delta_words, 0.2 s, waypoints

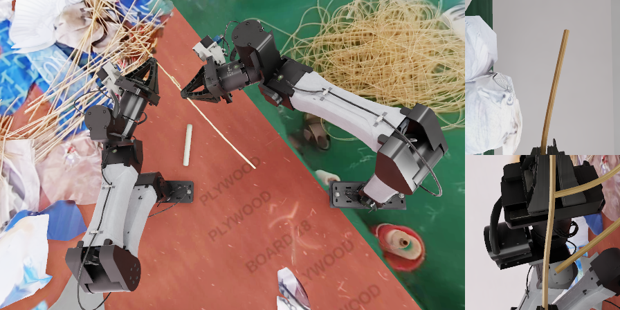R -165 550 222, -96 16 -24, 18 98 -8, 4. L -257 575 312, 43 -7 90, -5 -100 -5, 6. Camera 844, -11 98 15, 99 11 0

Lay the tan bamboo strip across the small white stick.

R right 0 tipaway 0 close 4 L close 6
